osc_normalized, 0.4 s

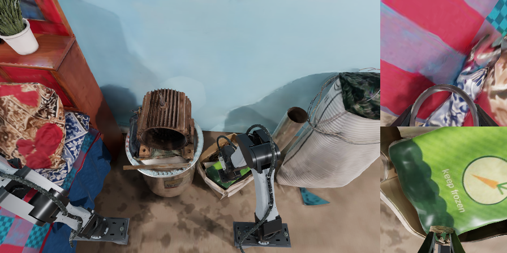R 278 -215 240, 9 4 -100, 32 -95 -1, 20. L 139 598 536, 7 21 -98, 88 45 16, 66. Camera -119 -26 1373, 52 0 -85, 3 -100 1

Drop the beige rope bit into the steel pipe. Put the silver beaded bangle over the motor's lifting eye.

[0.098, -0.140, 0.311, 0.022, -0.049, -0.059, 0.88, 0.081, -0.209, 0.151, -0.009, -0.084, -0.410, -0.19]
